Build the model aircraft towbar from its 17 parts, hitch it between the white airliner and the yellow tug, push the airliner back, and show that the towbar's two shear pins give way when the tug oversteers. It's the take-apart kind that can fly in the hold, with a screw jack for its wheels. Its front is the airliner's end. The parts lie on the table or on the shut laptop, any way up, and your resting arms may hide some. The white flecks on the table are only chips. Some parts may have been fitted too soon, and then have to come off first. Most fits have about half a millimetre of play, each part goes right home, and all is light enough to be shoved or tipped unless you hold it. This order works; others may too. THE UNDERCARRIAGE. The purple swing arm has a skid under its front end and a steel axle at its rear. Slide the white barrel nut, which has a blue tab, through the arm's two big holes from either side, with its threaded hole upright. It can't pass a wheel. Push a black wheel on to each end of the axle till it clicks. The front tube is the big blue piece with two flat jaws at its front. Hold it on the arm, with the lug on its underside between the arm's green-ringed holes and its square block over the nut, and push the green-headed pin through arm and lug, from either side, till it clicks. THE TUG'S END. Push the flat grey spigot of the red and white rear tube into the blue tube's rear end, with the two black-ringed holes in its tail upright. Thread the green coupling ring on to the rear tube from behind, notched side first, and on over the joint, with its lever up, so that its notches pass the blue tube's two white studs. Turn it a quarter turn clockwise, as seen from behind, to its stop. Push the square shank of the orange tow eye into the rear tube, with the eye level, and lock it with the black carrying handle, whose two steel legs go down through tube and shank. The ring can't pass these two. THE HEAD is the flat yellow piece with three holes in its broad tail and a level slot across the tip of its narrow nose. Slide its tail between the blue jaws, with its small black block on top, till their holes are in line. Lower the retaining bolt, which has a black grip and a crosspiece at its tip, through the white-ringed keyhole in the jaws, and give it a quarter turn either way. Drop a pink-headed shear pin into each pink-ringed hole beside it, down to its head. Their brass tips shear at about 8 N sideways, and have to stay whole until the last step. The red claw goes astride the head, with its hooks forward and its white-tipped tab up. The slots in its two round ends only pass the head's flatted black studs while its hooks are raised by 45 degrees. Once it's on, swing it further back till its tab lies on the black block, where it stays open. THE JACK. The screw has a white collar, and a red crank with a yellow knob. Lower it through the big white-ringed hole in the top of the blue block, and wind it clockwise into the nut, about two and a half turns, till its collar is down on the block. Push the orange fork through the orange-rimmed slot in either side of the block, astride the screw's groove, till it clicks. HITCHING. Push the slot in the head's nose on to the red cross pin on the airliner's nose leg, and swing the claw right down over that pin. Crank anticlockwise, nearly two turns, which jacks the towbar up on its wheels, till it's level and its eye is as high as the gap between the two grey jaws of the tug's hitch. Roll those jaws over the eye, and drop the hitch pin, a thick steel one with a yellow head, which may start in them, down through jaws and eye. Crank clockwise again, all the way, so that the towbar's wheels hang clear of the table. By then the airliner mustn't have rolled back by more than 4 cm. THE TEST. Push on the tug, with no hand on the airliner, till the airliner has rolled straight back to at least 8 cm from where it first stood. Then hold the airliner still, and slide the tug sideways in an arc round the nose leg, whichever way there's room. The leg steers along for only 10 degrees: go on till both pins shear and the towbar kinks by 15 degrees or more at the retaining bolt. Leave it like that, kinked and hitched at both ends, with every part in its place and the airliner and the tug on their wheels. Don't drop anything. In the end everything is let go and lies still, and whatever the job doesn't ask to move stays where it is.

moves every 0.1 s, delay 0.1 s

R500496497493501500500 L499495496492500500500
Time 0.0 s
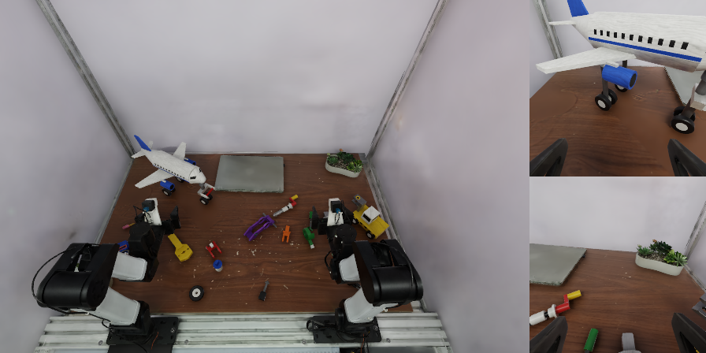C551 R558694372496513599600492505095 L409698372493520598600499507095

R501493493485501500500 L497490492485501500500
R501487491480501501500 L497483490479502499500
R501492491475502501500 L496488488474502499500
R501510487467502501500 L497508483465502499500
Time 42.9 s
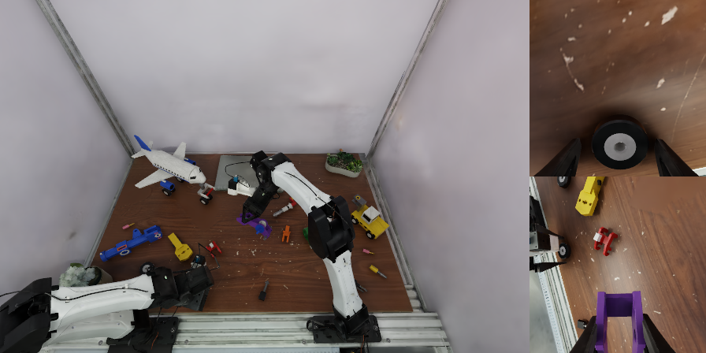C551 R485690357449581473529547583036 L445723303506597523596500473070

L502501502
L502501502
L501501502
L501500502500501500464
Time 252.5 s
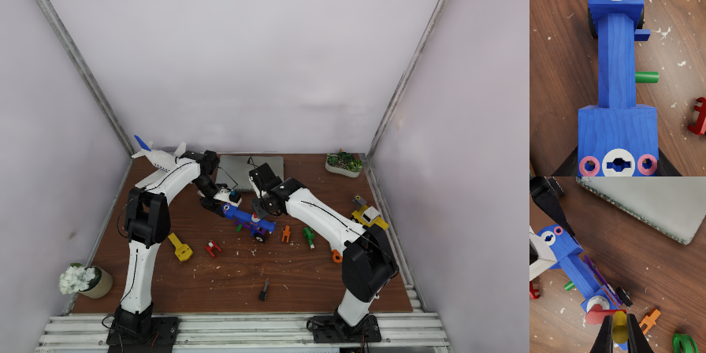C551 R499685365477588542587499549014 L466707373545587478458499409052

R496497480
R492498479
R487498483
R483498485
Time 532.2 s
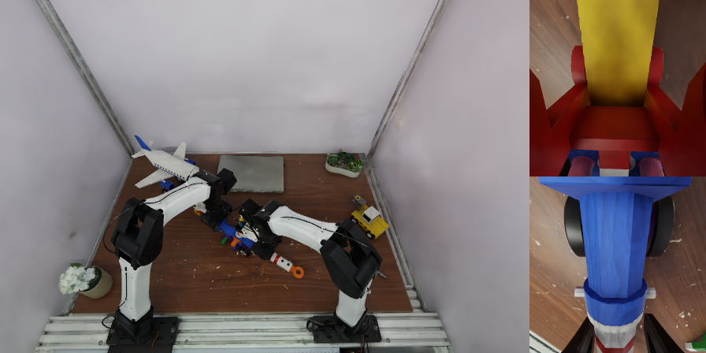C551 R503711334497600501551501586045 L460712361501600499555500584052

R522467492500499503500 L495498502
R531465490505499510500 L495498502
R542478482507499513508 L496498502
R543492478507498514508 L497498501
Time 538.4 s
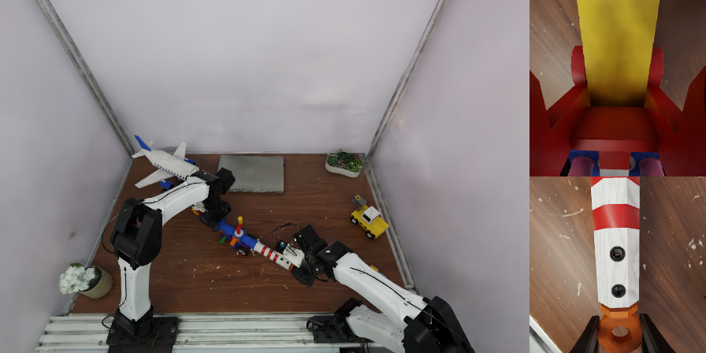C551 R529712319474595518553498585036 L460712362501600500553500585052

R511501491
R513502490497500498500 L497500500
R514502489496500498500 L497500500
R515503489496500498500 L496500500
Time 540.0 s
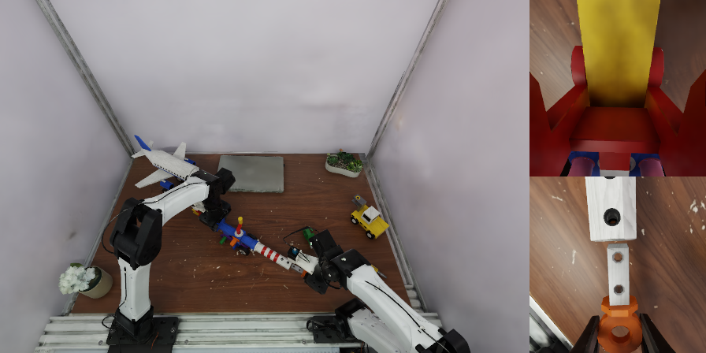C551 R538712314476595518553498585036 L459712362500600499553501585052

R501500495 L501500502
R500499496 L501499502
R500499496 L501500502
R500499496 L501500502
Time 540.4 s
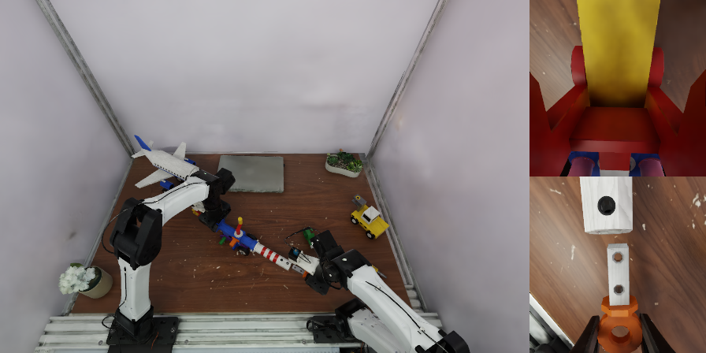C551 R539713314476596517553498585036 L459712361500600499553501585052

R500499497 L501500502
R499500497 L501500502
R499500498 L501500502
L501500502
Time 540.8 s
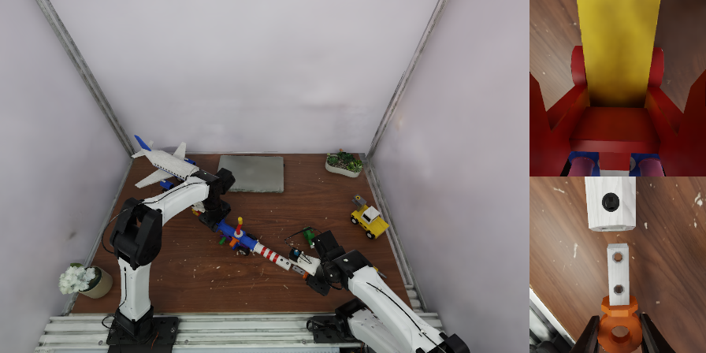C551 R539712313475596516552499585036 L459712361500600499553501585052

L501500502
L501500502
L501499502
L501500501
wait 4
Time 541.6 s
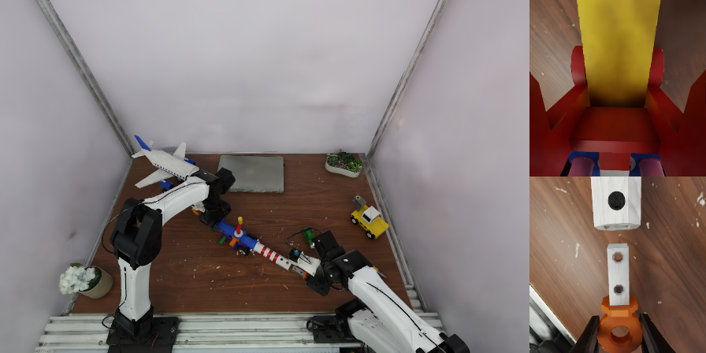C551 R539712313475595516552500585036 L459712362500600500553500585052

R501485500
R502470498499499499500 L501501500501500501490
R502463499
R504469513501500500500
R507483522500501500500
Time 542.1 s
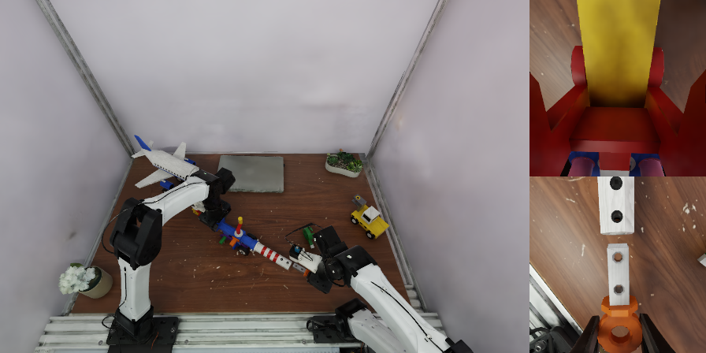C551 R539703314474595517552499585036 L459712362500600500553500585052

R508489531501501500500
R506489537502500500500
R509490543505500501500
R513491547506501501500
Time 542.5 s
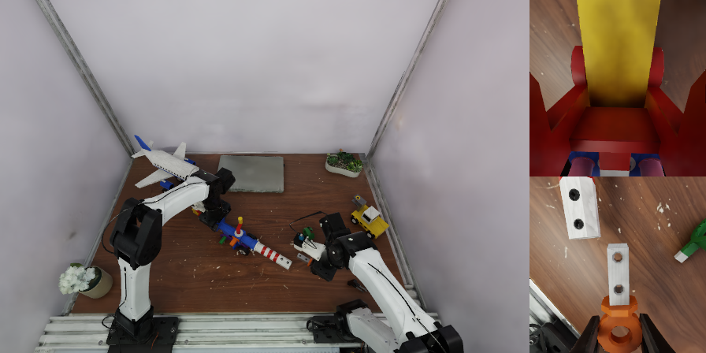C551 R543703321477596514556501583036 L459712362500600500553500585052

R516494548506502501500
R510494536505500501500
R513496535506499501500
R518499536505500501500
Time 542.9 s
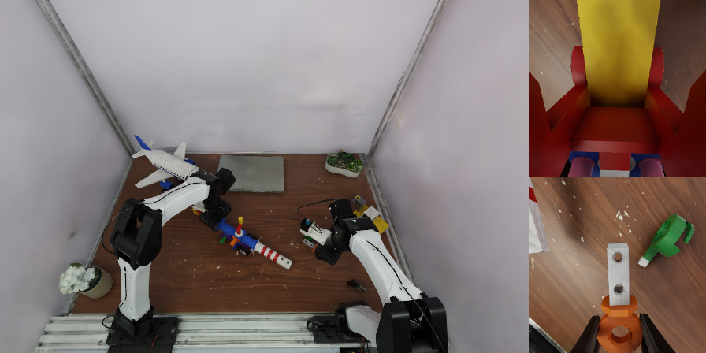C551 R548703332477596517560500580036 L459712362500600500553500585052

R524502541505502500500
R517500533505500500500
R517502531506499500500
R521506532505500500500
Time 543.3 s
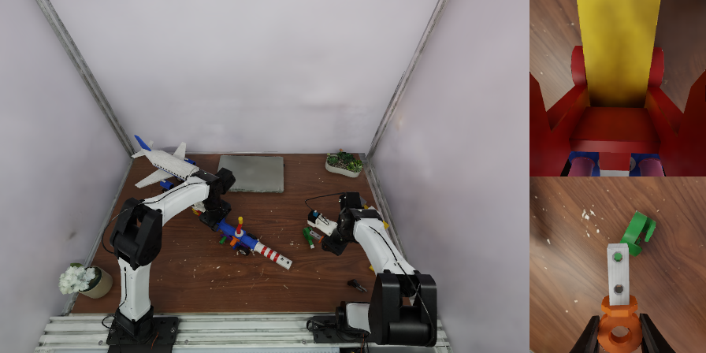C551 R555705341478596518563500578036 L459712362500600500553500585052

R527511536504502501500
R520508530504501500500
R520509527506500500500
R521511525506500500500
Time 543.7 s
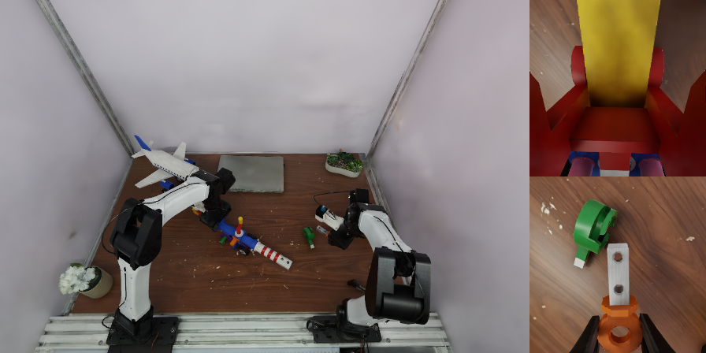C551 R563710347479596519566500575036 L459712362500600500553500585052

R524514525505501500500
R523514524504501500500
R514506520504500500500
R508506515504499500500
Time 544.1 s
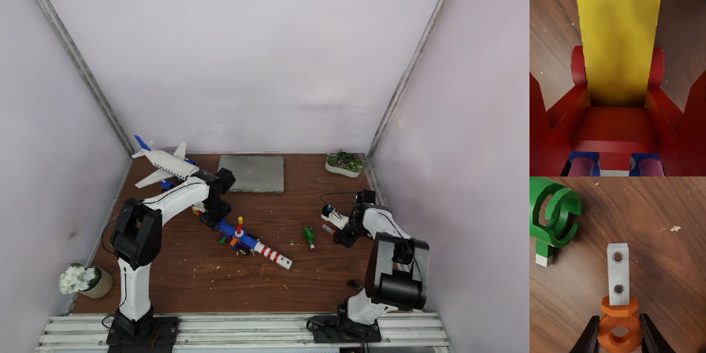C551 R569716351479596521568499573036 L459712362500600500553500585052

R504507510502499500500
R503511507
R503513503499500501500
R502513501
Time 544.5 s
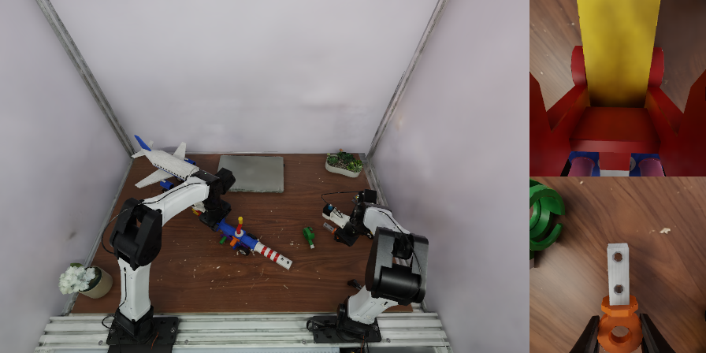C551 R571718354479595523567497574036 L459712362500600500553500585052

R502513499498501502500
R501513498
R501513499
R500511499
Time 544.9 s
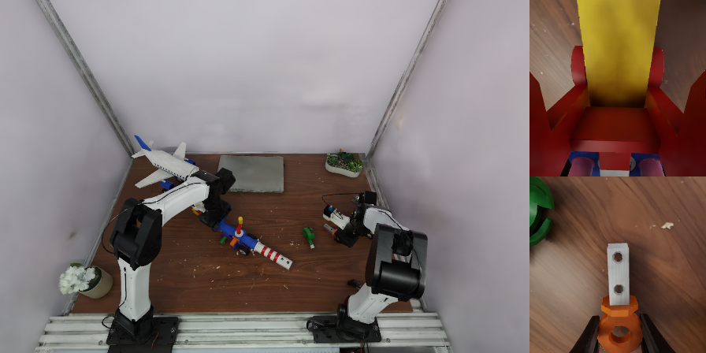C551 R572720354479595522568498573036 L459712362500600500553500585052

R500509499
R500506500
R500505499
R499505499
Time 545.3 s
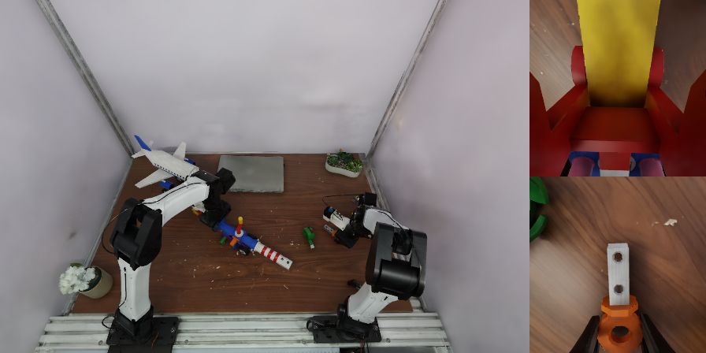C551 R572721354479595522568498573036 L459712362500600500553500585052

R499505499
R499504499
R499503499
hold
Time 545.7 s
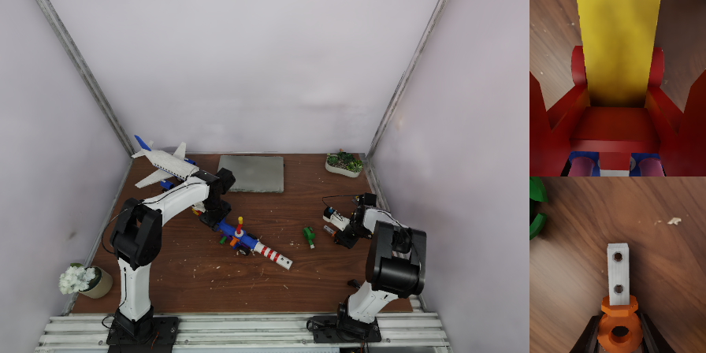C551 R572722353478595521568499573036 L459712362500600500553500585052

hold
hold
R500500500499500500518
R500500500499500500518
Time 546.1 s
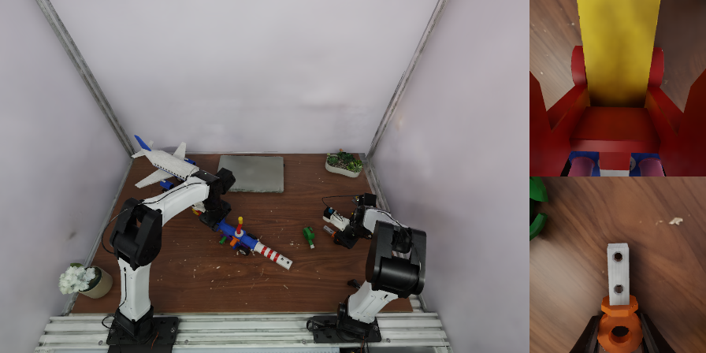C551 R571723353478595521568499573039 L459712362500600500553500585052

R500500500499500500511
hold
R501498501
R501498502
R503485499500502499500
R506471496500504500500
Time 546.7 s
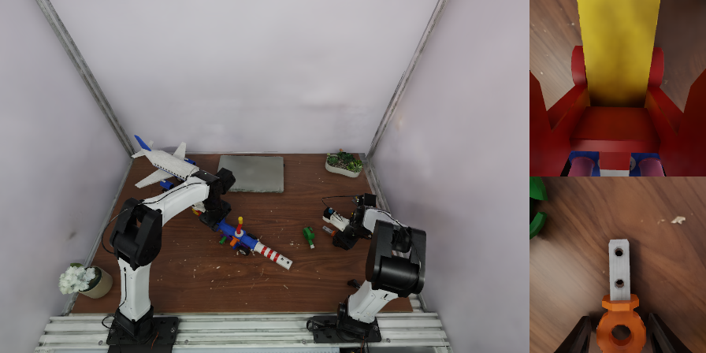C551 R571723353478595520568500573053 L459712362500600500553500585052

R500470498504507499500
R494473501509509499500
R487481502511511499500
R483489501510512500500
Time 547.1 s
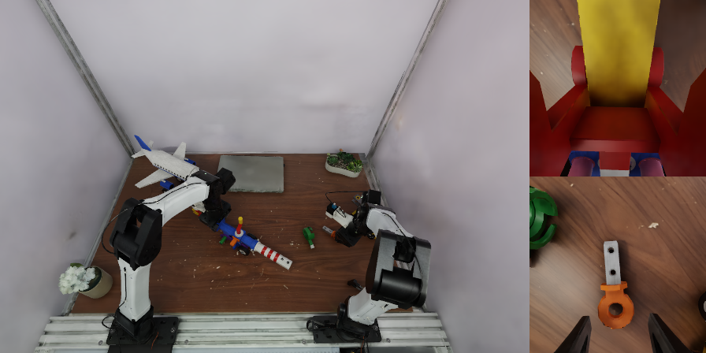C551 R572715353479594526572496569053 L459712362500600500553500585052

R477492502514516502500
R473492503518519504500
R469493500519520507490
R471491502521521510490
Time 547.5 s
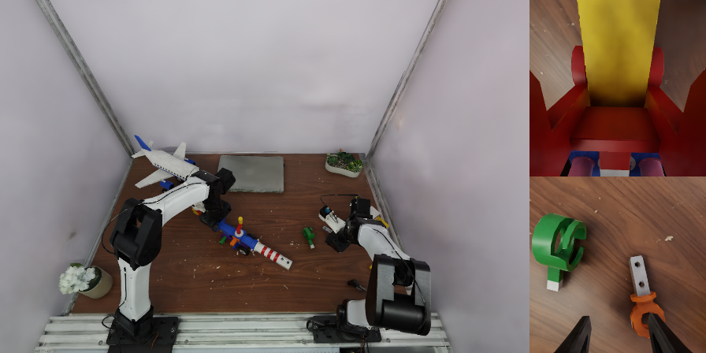C551 R560715349479589540580492559049 L459712362500600500553500585052

R475491504520521512487
R479490504519519513492
R485489508516516511500
R490490507513513509500
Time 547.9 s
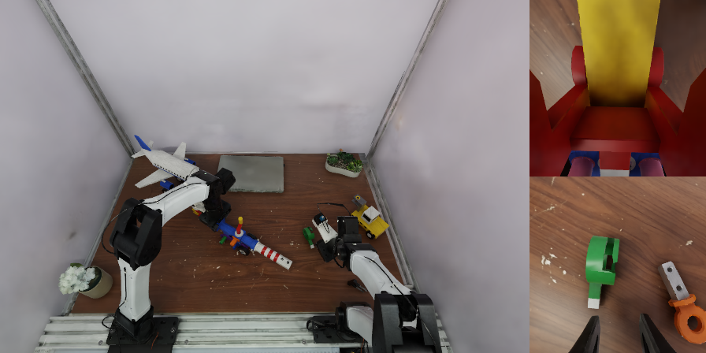C551 R552716346477582553588494548037 L459712362500600500553500585052

R493492505511510507500
R495494502509508506500
R496495502508506504500
R496495503507505504500
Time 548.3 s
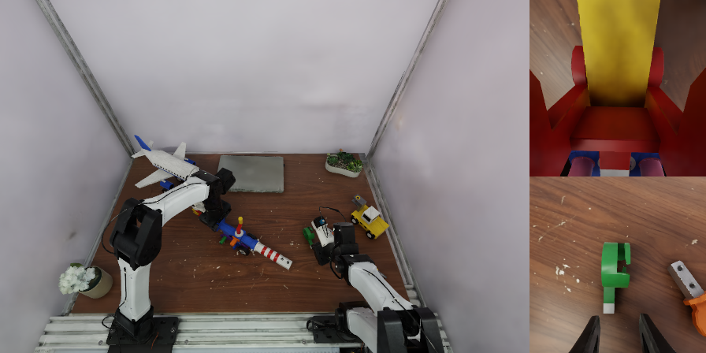C551 R549716344475577559591499541036 L459712362500600500553500585052

R496495502507505503500
R496496501507505503500
R497496501507504503500
R499495503506504502500
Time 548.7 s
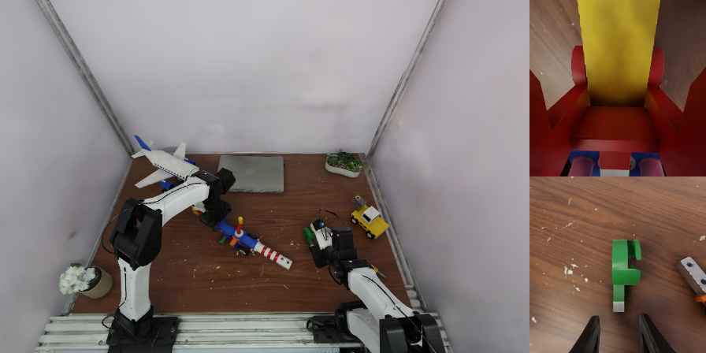C551 R547716343473575560592501540036 L459712362500600500553500585052

R501494506506504501500
R501493507506503500500
R502493507506503499500
R502494506506503499500
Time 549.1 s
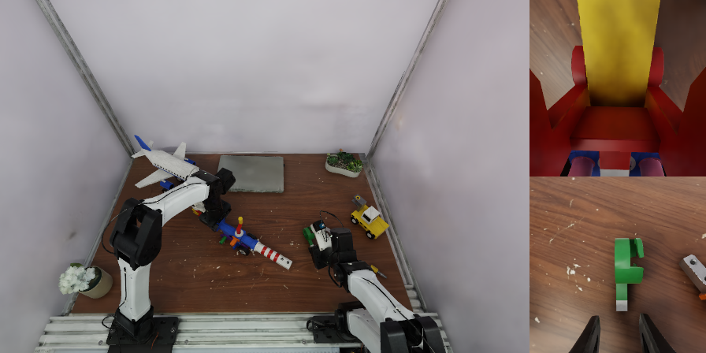C551 R546717342473574561592503538036 L459712362500600500553500585052

R502494506506502499500
R502495505505502500500
R501496504503501500500
R501498502
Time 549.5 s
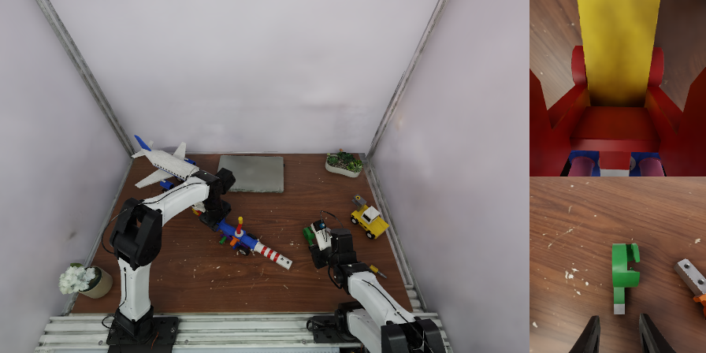C551 R547715343474572564593501537036 L459712362500600500553500585052

hold
hold
hold
hold
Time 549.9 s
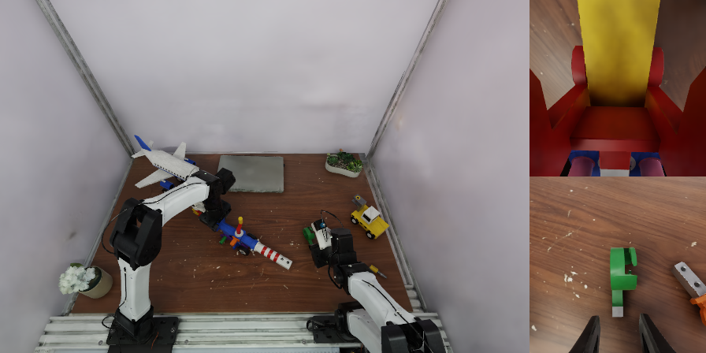C551 R547715344474571565593500537036 L459712362500600500553500585052

R498502508502501500500
R496504514504501500500
R496504515505501501500
R496506513504500501500
R496504511503500501500
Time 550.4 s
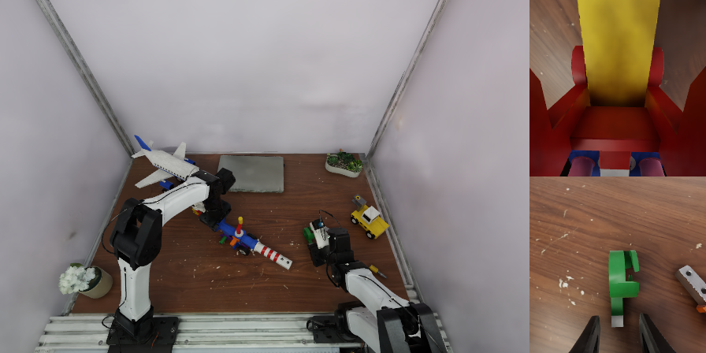C551 R546718346475571566593500536036 L459712362500600500553500585052

R495505510
R496504507
R497504505501500500500
R498505503499500500500
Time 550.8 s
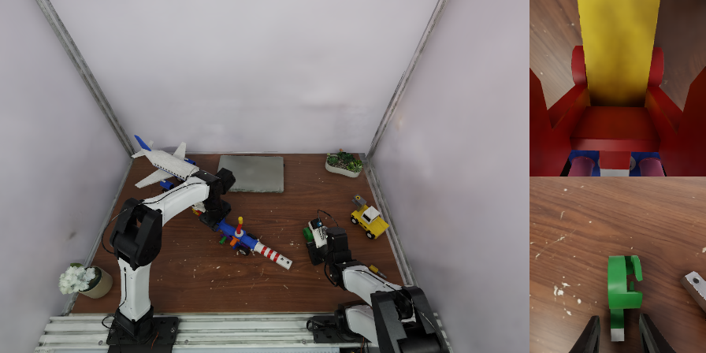C551 R545719348474570567593500536036 L459712362500600500553500585052

R498508501
R498510499497500499500
R498507500
R498505500
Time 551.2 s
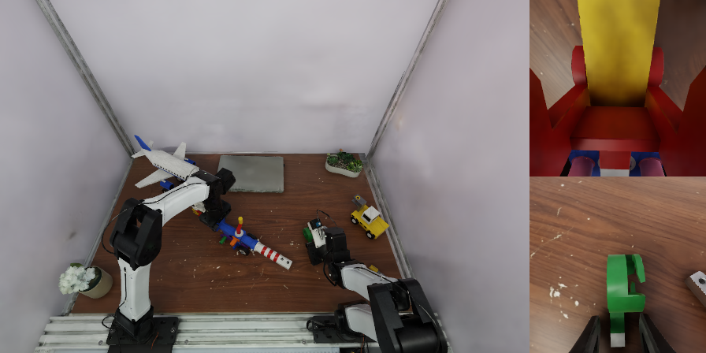C551 R545721348474571566593500536036 L459712362500600500553500585052

R499503500
R499502500
R499502500
R499503499
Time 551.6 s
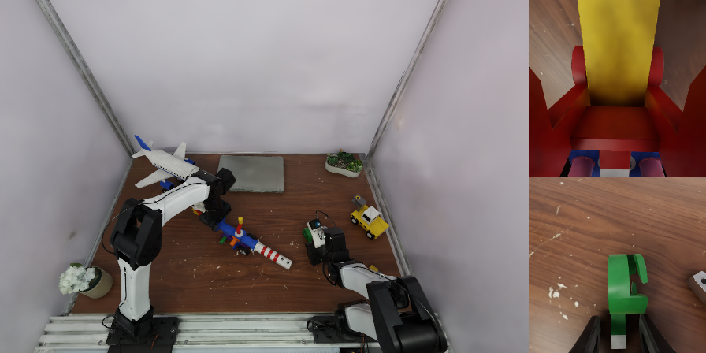C551 R545722349475571566593499536036 L459712362500600500553500585052

R500502499
R500501500499500500464
R500500500500500500464
R500500500500500500485
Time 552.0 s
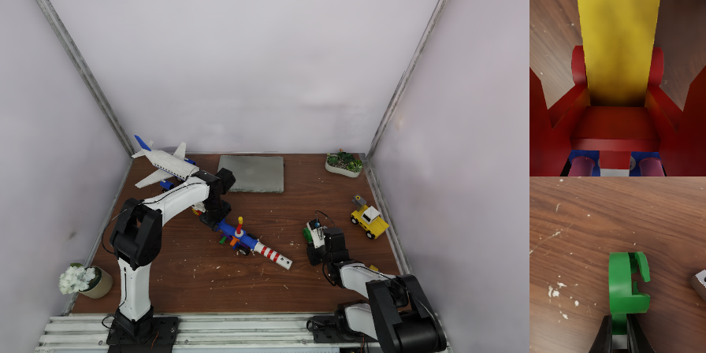C551 R545722348475571565593500536011 L459712362500600500553500585052

R500500500500500500490
R500500500500500500490
R500500500500500500490
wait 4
R501491492494498496490
R501481484489496492490
R498476482487492486490
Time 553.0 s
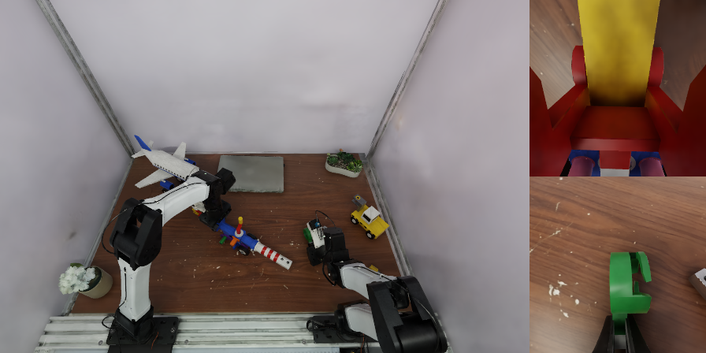C551 R545721348475573564593499537011 L459712362500600500553500585052

R495477481487488481490
R496487475485485478490
R498489471485484476490
R501484471487484476490
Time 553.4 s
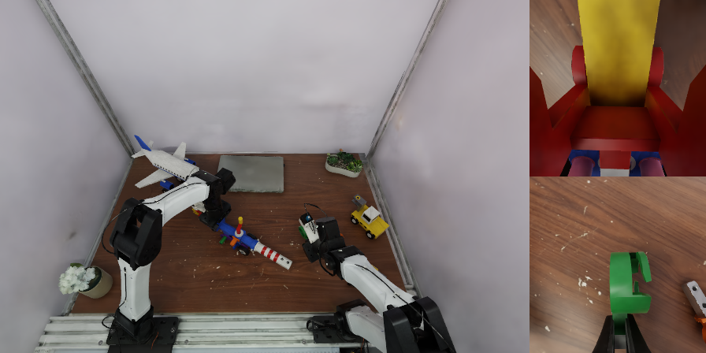C551 R540712344480582553585488551011 L459712362500600500553500585052

R502479473490484477490
R505479473492484477490
R507480472492483477490
R508482473493483476490
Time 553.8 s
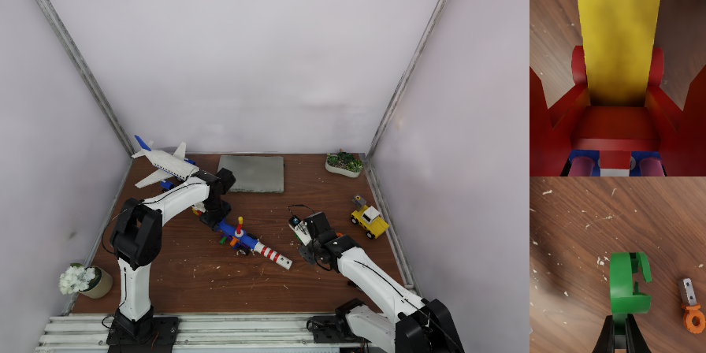C551 R538706339487588545573478564011 L459712362500600500553500585052

R509483475494483476490
R510486476495483476490
R511488477495483476490
R512490480496484476490
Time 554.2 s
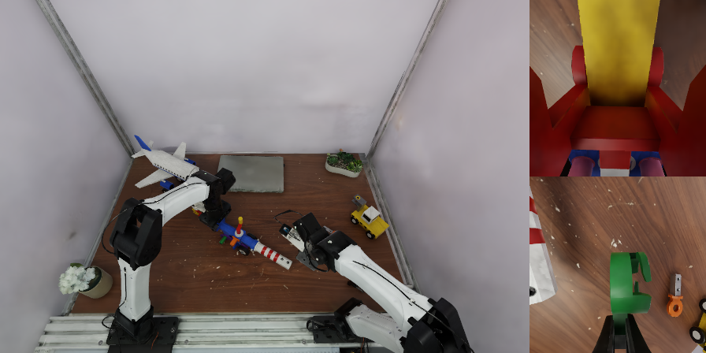C551 R537701333497591540554467577011 L459712362500600500553500585052

R513492482496484476490
R513492484497483475490
R513492485498483475490
R513489487499483475490
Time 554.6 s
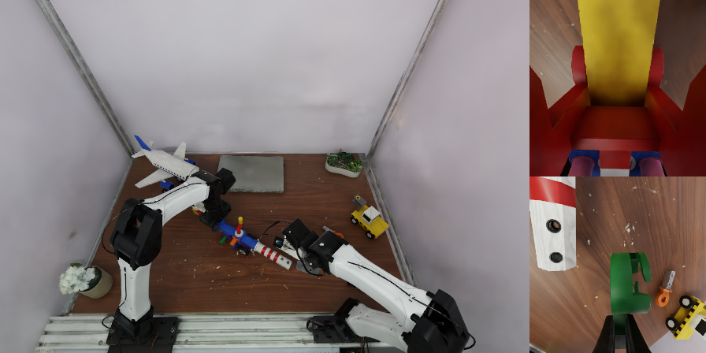C551 R538700328509592538532461586011 L459712362500600500553500585052

R514488488499483475490
R514486490500483476490
R514485491500482475490
R514483492501482475490
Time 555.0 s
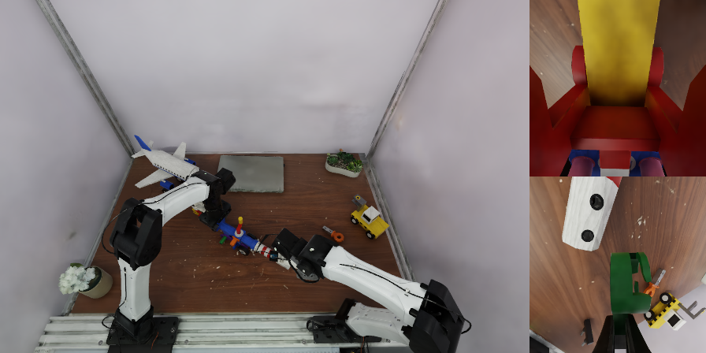C551 R538698324520589542507456590011 L459712362500600500553500585052

R514482493501482475490
R513480494502482475490
R513479495503481475490
R512477496503481475490
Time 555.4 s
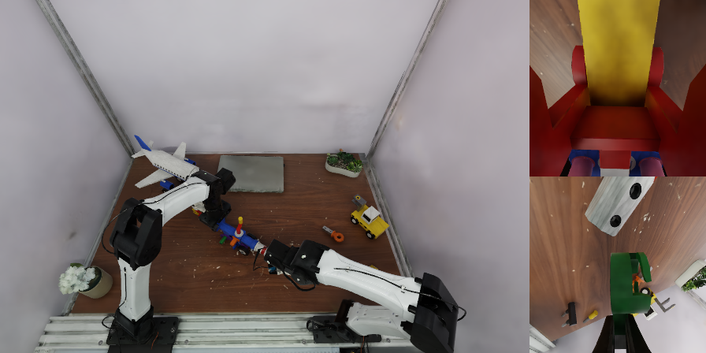C551 R538695322528583548481456588011 L459712362500600500553500585052

R511476497504481474490
R510475499504481474490
R509474499505481474490
R509473500505481474490
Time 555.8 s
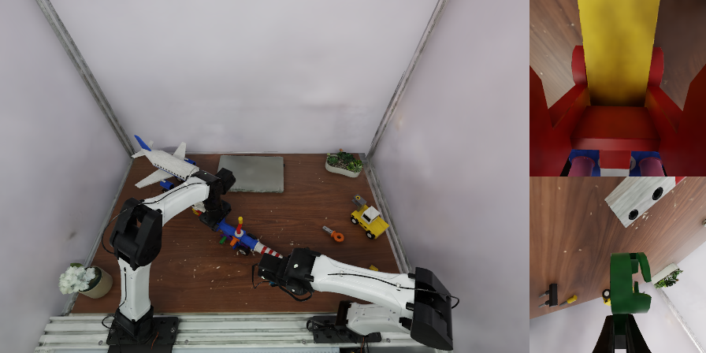C551 R537691321532575557456458579011 L459712362500600500553500585052

R507471500506481474490
R504472501506481475490
R501473501507480476490
R496486501505480477490
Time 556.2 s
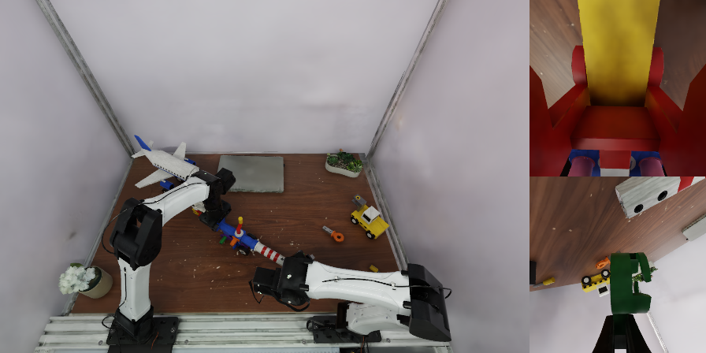C551 R535686320532566568435464566011 L459712362500600500553500585052

R491498501503481478490
R494515502499486480490
R498525503496491484490
R503528503495494487490
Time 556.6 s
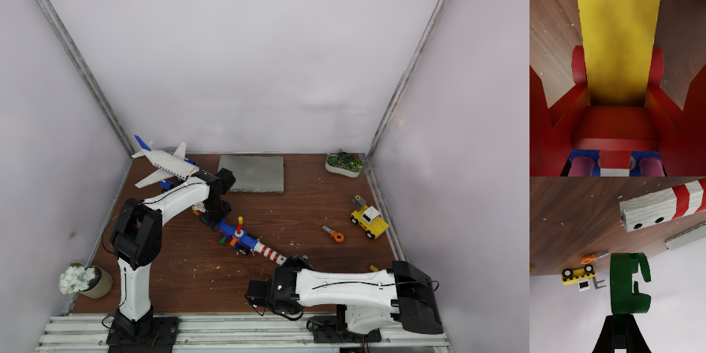C551 R531688320530561574420474554011 L459712362500600500553500585052

R502524502495496490490
R503520501495497491490
R505517501495498490490
R507520501494500490490
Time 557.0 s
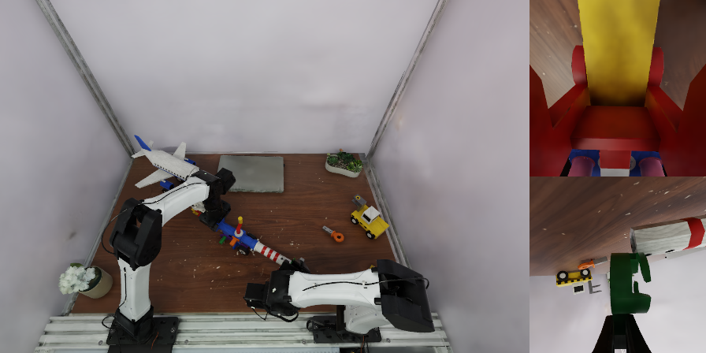C551 R530694321530560574416480550011 L459711362498600501552500585052

R508521500493501490490 L503502499
R510521499492501490490 L505504498498502497490
R512522497491501490490 L507505498497503496490
R513523496489502489490 L510506497496504495490
